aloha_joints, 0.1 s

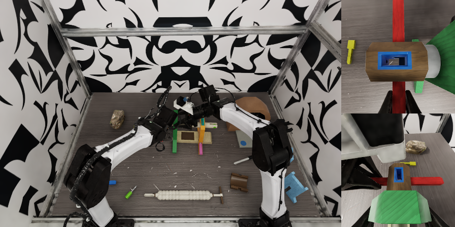R joints 25 121 98 -28 -50 -43, 417 33 172, 4 86 -50, 100 -5 0, 64. L joints -35 97 72 -33 -19 -26, 369 100 135, 57 -3 -82, -7 -100 -1, 16. Camera -126 59 882, 63 0 -78, 0 -100 0
[-0.614, 1.694, 1.264, -0.571, -0.323, -0.457, 0.18, 0.431, 2.107, 1.708, -0.482, -0.871, -0.745, 0.71]

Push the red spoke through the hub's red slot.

[-0.611, 1.697, 1.269, -0.569, -0.321, -0.452, 0.16, 0.437, 2.101, 1.699, -0.472, -0.865, -0.741, 0.55]
